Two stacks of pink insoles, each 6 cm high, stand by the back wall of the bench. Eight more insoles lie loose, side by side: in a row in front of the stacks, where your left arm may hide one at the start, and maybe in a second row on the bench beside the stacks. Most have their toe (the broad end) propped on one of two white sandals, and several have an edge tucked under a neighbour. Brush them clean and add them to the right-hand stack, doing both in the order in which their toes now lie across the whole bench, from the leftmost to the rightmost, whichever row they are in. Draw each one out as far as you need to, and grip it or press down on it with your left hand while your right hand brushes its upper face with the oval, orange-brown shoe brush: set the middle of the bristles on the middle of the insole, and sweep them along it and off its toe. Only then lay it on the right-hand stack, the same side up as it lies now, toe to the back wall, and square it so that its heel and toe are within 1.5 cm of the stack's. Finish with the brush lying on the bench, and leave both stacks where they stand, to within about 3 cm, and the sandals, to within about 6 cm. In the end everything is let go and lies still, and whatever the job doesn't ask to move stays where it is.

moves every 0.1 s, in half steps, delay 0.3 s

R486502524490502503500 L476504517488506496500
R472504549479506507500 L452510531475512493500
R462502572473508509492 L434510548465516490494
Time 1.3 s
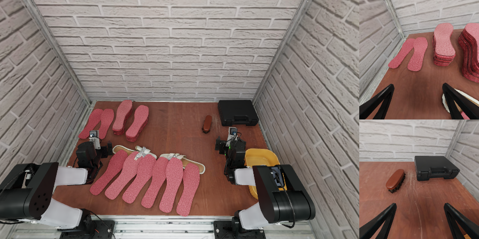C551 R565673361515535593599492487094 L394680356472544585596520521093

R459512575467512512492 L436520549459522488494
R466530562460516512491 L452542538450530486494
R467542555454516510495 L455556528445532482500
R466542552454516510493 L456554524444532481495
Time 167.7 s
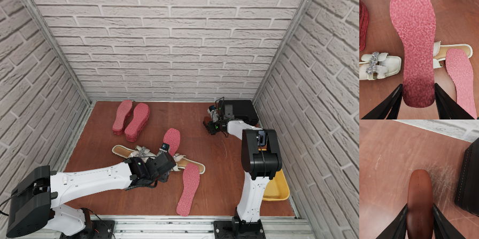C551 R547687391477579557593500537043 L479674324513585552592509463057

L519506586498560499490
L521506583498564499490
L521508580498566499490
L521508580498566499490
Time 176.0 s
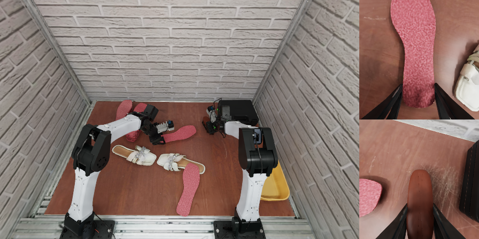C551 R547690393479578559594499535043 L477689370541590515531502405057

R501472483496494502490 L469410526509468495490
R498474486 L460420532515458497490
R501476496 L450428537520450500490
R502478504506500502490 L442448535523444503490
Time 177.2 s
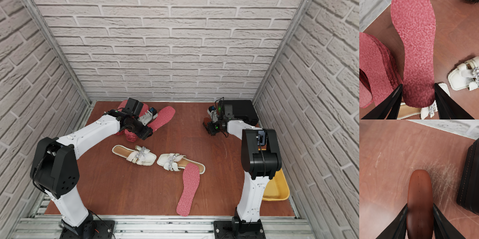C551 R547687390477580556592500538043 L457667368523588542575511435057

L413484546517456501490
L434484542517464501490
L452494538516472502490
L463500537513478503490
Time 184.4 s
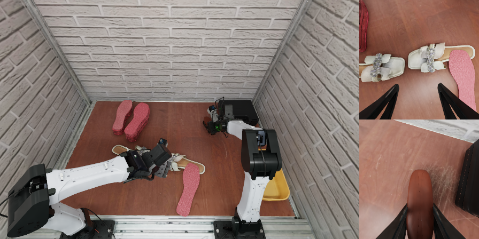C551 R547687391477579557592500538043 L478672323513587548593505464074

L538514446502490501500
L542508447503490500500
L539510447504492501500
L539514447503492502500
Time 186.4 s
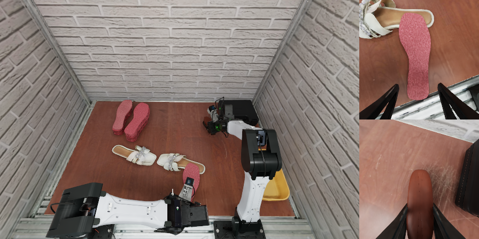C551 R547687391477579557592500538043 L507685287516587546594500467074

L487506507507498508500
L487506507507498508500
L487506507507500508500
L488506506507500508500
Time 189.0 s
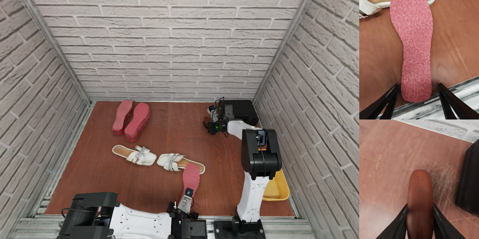C551 R547687391477579557592500538043 L506696281514586548594503466074

L492508501498500503472
L490508500499500504472
L490508497496502505485
L491508495496502505490
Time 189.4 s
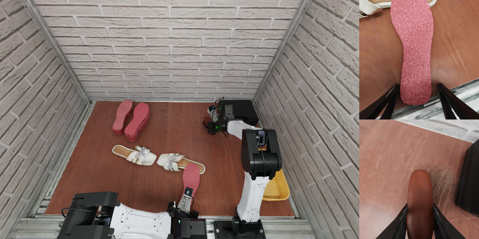C551 R547687391477579557592500538043 L506696282515586549595502467061

L491508495496502505490
L491508495496500505490
L492480507
L492452517
L492426527
L495402532
L506384531
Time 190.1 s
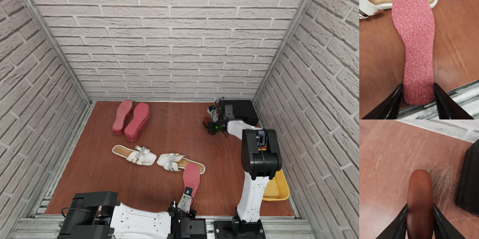C551 R547687391477579557592500538043 L506696283515586549595502467056

L516374525501506493490
L514402514501508493490
L509434505501508496490
L505458497500508497490
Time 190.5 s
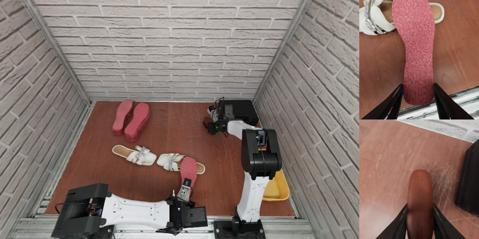C551 R547687391477579557592500538043 L504685290510587548595505470056

L509464495499506494490
L514462496501504493490
L515462497500504490490
L517464498500504490490
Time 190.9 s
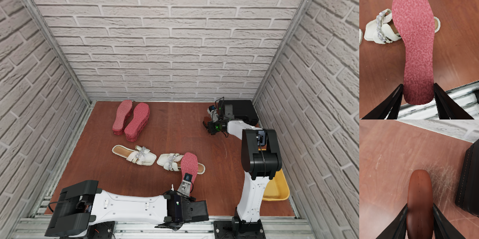C551 R547687391477579557592500538043 L503681290509587548595507469056

L514470498502502491490
L510482497
L504498498
hold
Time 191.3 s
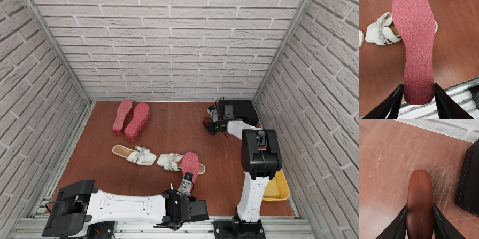C551 R547687391477579557592500538043 L505677290513587548595504468056

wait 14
L487502526502502501490
L476500550503504500490
L466498570504506501490
L467482584505508497490
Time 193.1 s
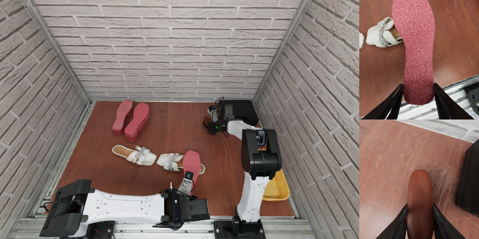C551 R547687391477579557592500538043 L505676291514587548595503468056

L478468580506512489490
L485466574506516487490
L484472572504518488490
L486476570503518490490
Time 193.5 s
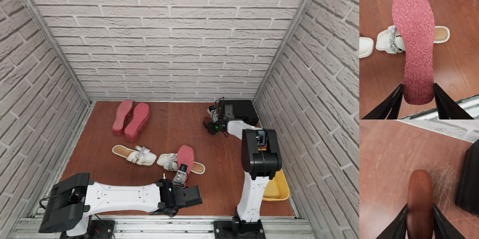C551 R547687390477579557592500538043 L497678304509586551595508469056

L488476570503520490490
L491476569503522490490
L496476570501532488490
L499476573501544488490
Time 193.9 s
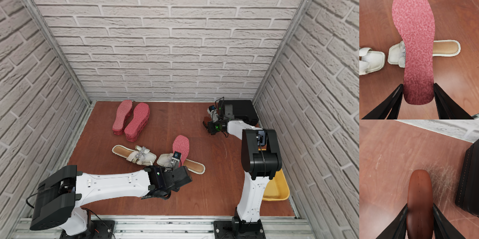C551 R547687390477579557592500538043 L491677317511585552594509466056

L502476572500552487490
L506476573500558487490
L513474571500562487490
L516474571501564486490
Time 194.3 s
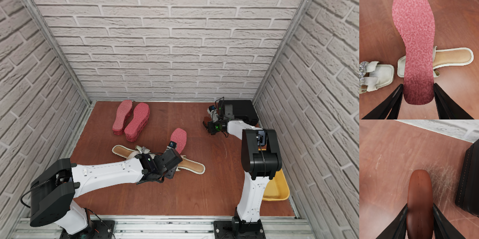C551 R547687391477579557592500538043 L486678328514585550591509459056

L522474573501564486490
L522478576501564486490
L520480574503566487490
L516482571501566488490
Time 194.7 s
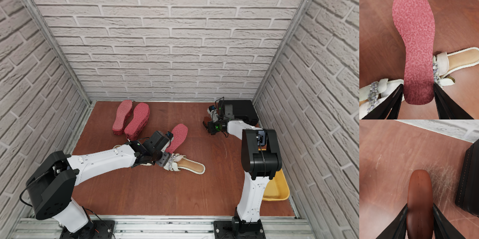C551 R547687391477579557592500538043 L480677343526587543579507439056

L512484565500566487490
L509486563499566489490
L507498556497568488490
L506506551496570489490
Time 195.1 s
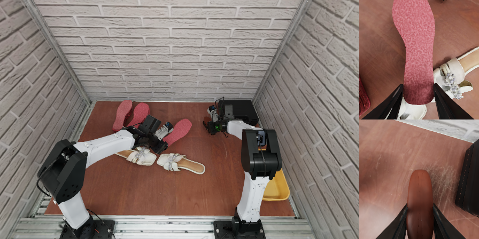C551 R547687391477579557592500538043 L478677358536587535563505422056

L507526536495560491490
L509540525493548492490
L513556506494534495490
L517564498494524495490
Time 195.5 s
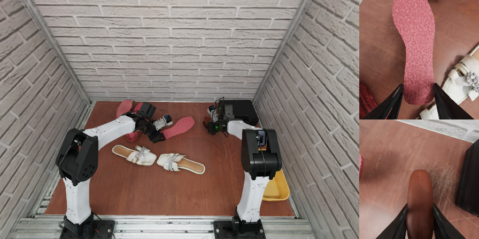C551 R547687391477579557592500538043 L476679370542587526544505411056

L519550495496516492490
L521536499499512489490
R480482500 L523520503503510487490
R460464499 L520518500503510487490
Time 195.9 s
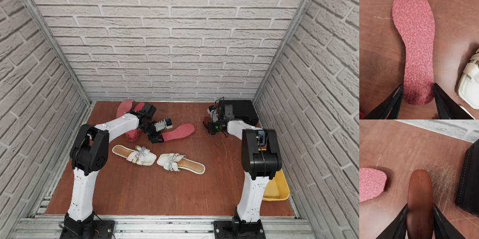C551 R547687391477579557592500538043 L475691372541590516533502405056

R440454496 L518516496500508487490
R422444495 L516512492497508488490
R415450492 L515510491496508489490
R419466487 L515510491496508489490
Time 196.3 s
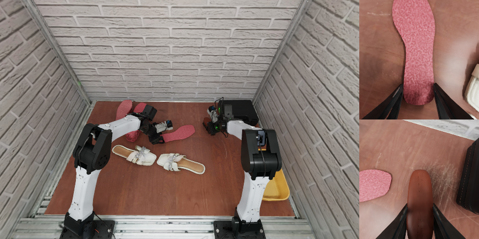C551 R545686389477580555593500538043 L475694374542589517531504405056

R424482483502506501490 L513510490496508489490
R426492477500508500490 L513510490495508491490
R426498475500508500490 L511508489496506492490
R427498473502506501490 L509506492495504493490
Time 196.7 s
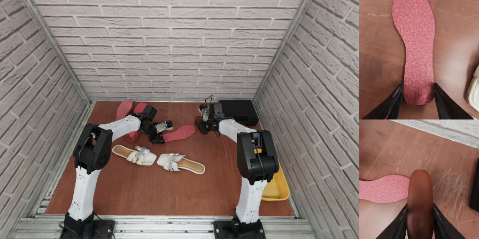C551 R531681387476579556592500540043 L476694374543589517531504405056

R426496475504506501490 L506504492498504496490
R426494477504508501490 L504502495
R424494481506508502490
R428496484506508502490
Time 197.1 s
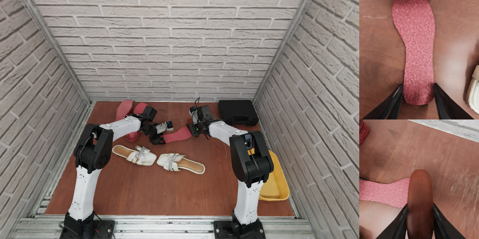C551 R518683382476581554591500541043 L477695373547587515528501404056

R451496492506508502490
R462508496504508501490
R471518498506508499490
R470526496506506499490
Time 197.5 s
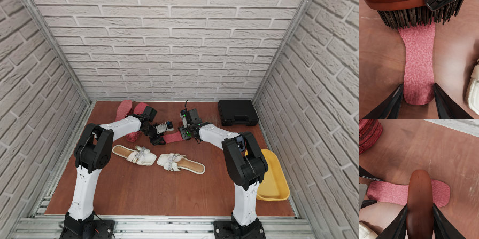C551 R506683377475580555591500541043 L477695373547587515528501404056

R469532494
R478534495
R487538497
R491540498
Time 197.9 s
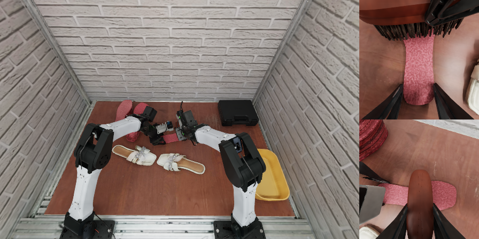C551 R502683376476578557592500539043 L477695373547587515528501404056

R490542497
R490540497
R491540498
R493540499
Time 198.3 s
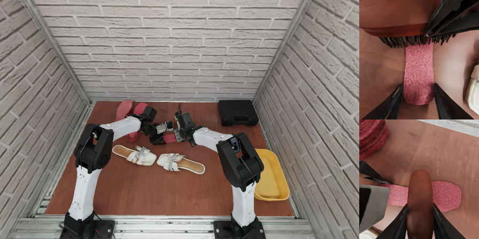C551 R501684376476578558592500539043 L477695373547587515528501404056

R494542498
R494538498
R494532498
R494526498
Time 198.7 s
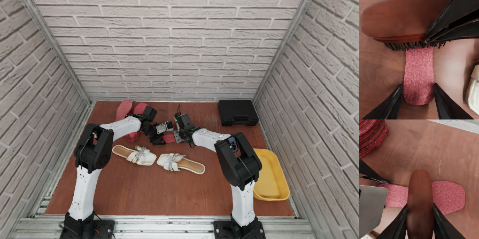C551 R500686376476578558592500539043 L477695373547587515528501404056

R494526498
R494526498
R495524496
R500516497
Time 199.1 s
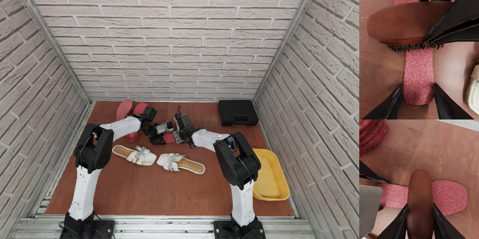C551 R500688376476578558592500538043 L477695373547587515528501404056

R502514497
R504512495
R505512494
R505512494
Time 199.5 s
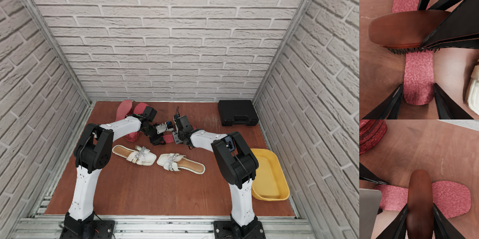C551 R499689376477577559593499538043 L477695373547587514528501404056

R505512494
R503512492
R505510494
R505510494
R503510492
R505510494
R505510494
R503510492
R505510494
R503510492
R503510492
R503510492
R505510494
R514508498499500492490 L500498500
R523508503501500486490 L500496500
R540508511501500486490
R554508519501500488490
R567508525501502488490 L499496502
R581508530500504490490 L499496502
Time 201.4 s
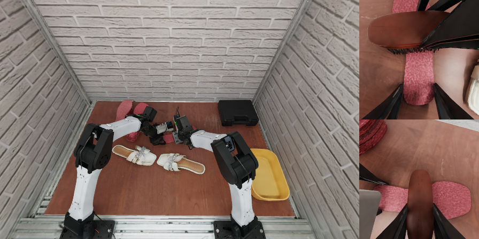C551 R499689377477577559592498539043 L477695373547587514528501404056

R591508533500506490490
R591506533499506489490
R589508529499504489490
R589508529499504489490
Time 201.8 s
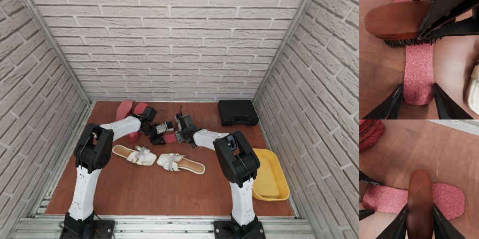C551 R504689379476576560592498540043 L477695373547587515528501404056

R591508531499504489490
R592508532499504489490
R589506532499504489490
R588506534499504489490
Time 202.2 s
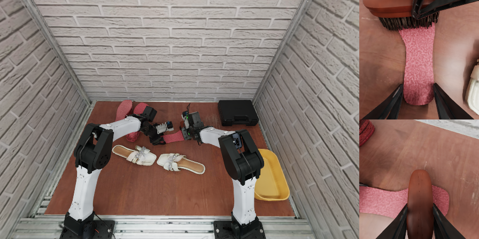C551 R513689384475576560592498540043 L478695373547587515528501404056

R586504532499504489490
R588502534500504487490
R590496535500504487490
R590490535500504487490
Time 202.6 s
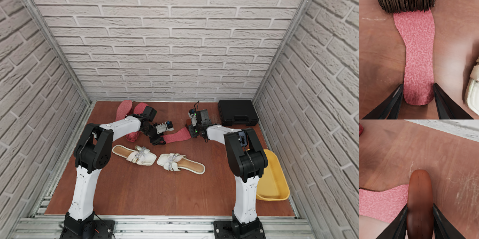C551 R522689388475576560592499540043 L478695373548587515528501404056

R601490524498504496490
R610490515498502503490
R587490510 L496474499501494498490
R547484509 L493446499500486497490
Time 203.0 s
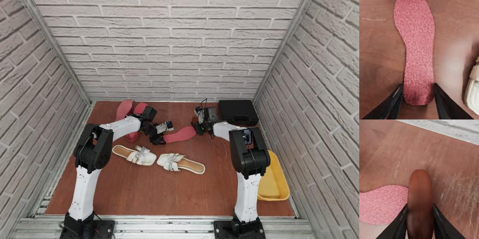C551 R531689392476577559592499539043 L478695373548587515528501404056

R511484506504496498490 L490420500501480496490
R500500500500500500490 L500500500500500500490
L500500500500500500490
L504510501
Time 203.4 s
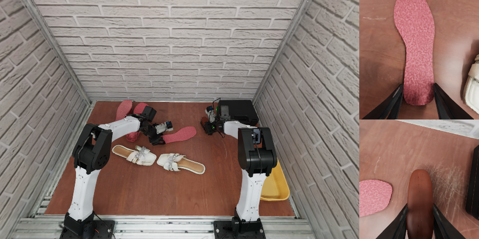C551 R544690393476578558593502535043 L476693372546588515529501404056

L506504502
L509502505
L509502505
R500498500502500497490 L505472507502490491490
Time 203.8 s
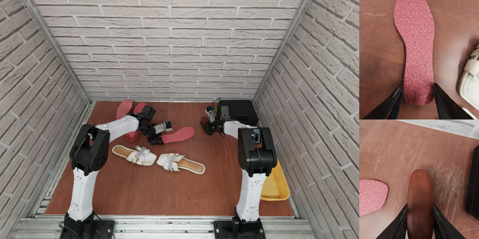C551 R544690393476578558593502536043 L475692371543589515529502404056

R500498500504500495490 L504442508501484488490
R500498500504498495537 L501414508504476485490
R500498500501498496537 L499386514506472482490
R499490504502498497525 L498368519510470480490
R495464522513498500500 L495364522510468477490
R496454528517498501500 L483378522510460480490
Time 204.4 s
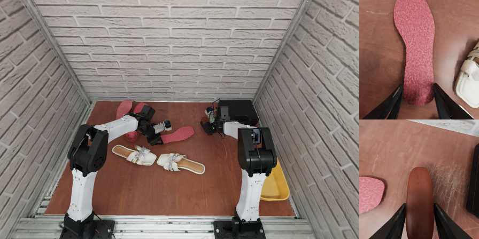C551 R545695390478581554594502535077 L474688370543589517535500406056

R496456528517498501500 L471392523512454481490
R495428526516498500500 L458414521514448488490
R495400526516498500500 L452428526517444491490
R494376523514498501500 L444440532521440493490
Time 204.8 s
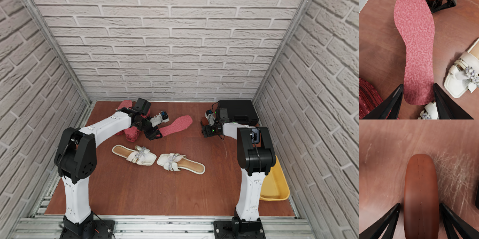C551 R545696389479582553594502535078 L471673371544586527549502413056

R495362519514498501500 L436444539525438494490
R497370510510498500500 L424448542525440494490
R497384500 L417448547523442493490
R499422494 L412448548520446490490
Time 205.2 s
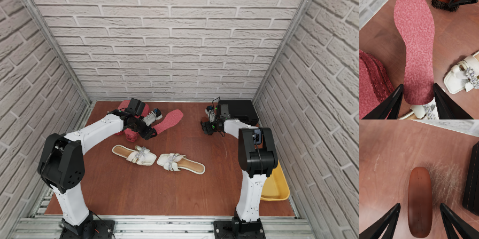C551 R544686392479580556594501535078 L463670369534586537566506425056

R499452492 L411452545517448491490
R499474492 L415458540517452491490
R498478496 L424460535517456491490
R499474502 L445460531517466491490
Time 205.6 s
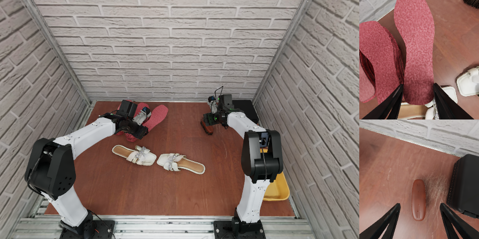C551 R544672393479578558594500535078 L447669371519586547584511447056

R498472506 L462470532516474490490
R497472508507498501500 L475478531515480491490
R498478506 L481484528513484490490
R498490503 L482486529512486491490
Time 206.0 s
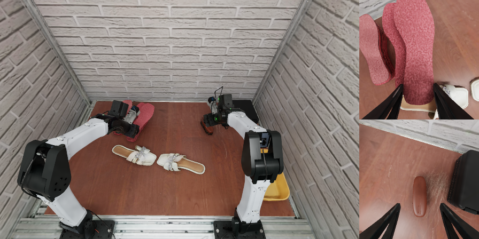C551 R544672392479580556594500535078 L437670372510587549591512460056

L486488530512488491490
R497504500 L494490531512490491490
R497504500 L499496527509492492490
R499504502 L502502527508492493490
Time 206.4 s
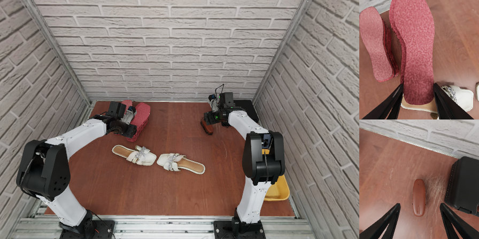C551 R544669393479578558593499536078 L433672372507587549593512465056

R499504502 L502506527506492492490
R499504502 L502506527506492492490
R499504502 L501502524506492492490
R500504500 L501500521506492492490
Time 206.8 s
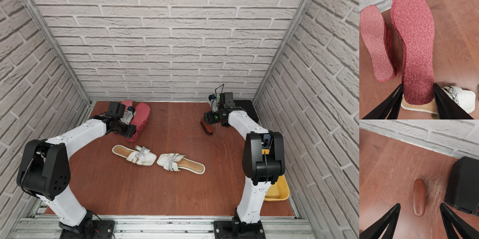C551 R544669393478578558593499536078 L433673372507587549593512466056

R500504500 L501498518506492492490
R500504500 L501498518506494492490
R500504500 L501498518506494492490
R500504500 L501498518505494494490
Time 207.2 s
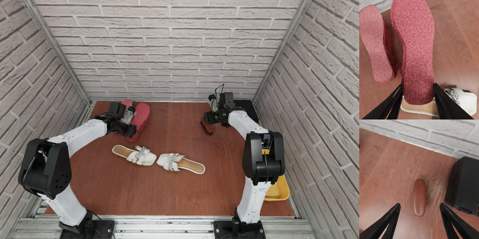C551 R544669393478578558593499536078 L433674373507587549593511466056

R500504500 L501496518505494494490
R500504500 L502496514504496495490
R500504500 L500494510
R500504500 L501494506
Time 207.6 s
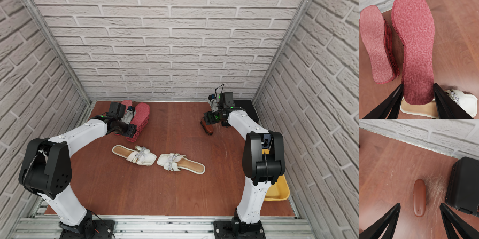C551 R544668393478578559593499536078 L433674374507586550594511467056

R500504500 L501494506
R501504498 L502494504
R500504500 L502494504
R500504500 L502494504
